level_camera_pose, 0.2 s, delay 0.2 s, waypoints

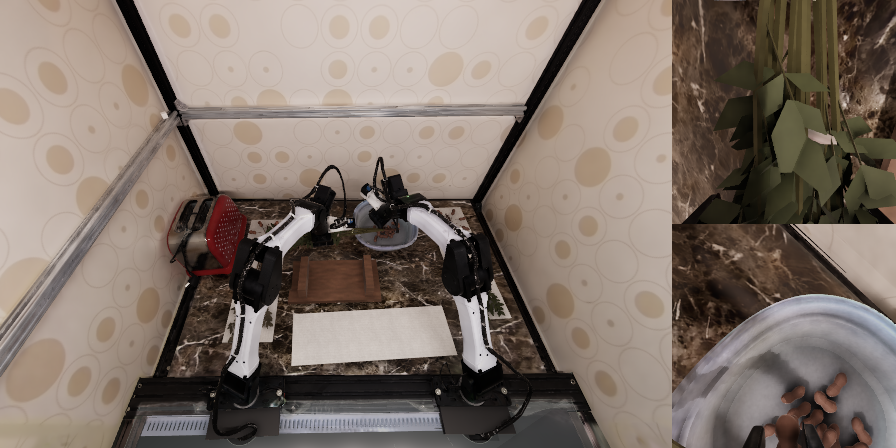R 143 766 680, -31 78 54, 72 -17 67, 21. L -41 785 608, 11 91 39, 13 38 -92, 74. Camera 896, 0 77 64, 100 0 0
R536691420469578554572483567021 L490696402511591539513538408074

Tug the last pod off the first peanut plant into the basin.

R536694421468579553572483567016 L490696402512591540513539409063
